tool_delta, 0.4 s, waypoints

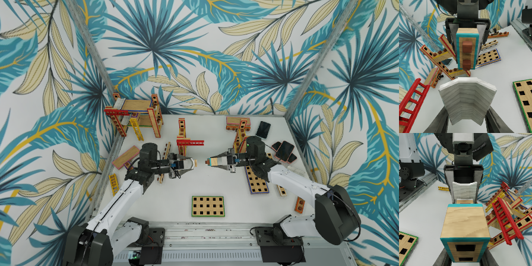R 71 659 366, -98 18 1, -8 -49 87, 31. L -32 663 358, 93 26 26, 11 47 -88, 43. Camera 896, 1 78 62, 100 -2 0

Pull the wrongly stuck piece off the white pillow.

R495495499499498502469 L502503499499502501457
